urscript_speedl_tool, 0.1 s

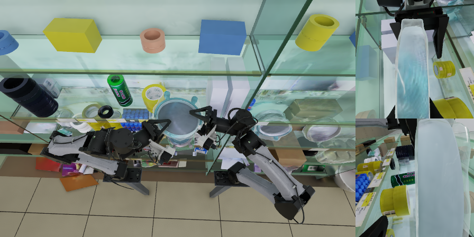R 43 558 336, -98 -8 21, 10 -99 9, 71. L -47 523 292, 78 16 61, -19 98 -3, 23. Camera 971, -2 86 52, 100 2 0

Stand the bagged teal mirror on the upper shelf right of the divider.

speedl(in_tool([0.003, -0.003, -0.001, 0.00, 0.00, 0.00]), a=5) # right
rq_move(59) # right
speedl(in_tool([0.000, 0.000, 0.000, 0.00, 0.00, 0.00]), a=5) # left
rq_move(255) # left
